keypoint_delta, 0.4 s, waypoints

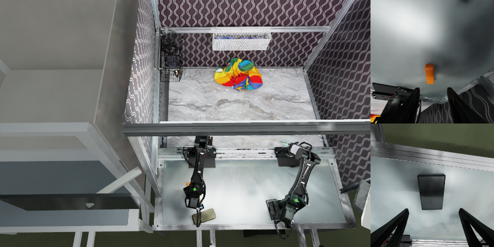R 543 1504 216, -2 100 -1, -99 -3 -13, 94. L 38 1508 320, -11 98 19, -90 -1 -44, 50. Camera 1592, 0 89 46, 100 0 0

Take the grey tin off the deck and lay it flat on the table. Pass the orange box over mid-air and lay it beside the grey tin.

R501504502505498506505503506 L500501502501500508501498508
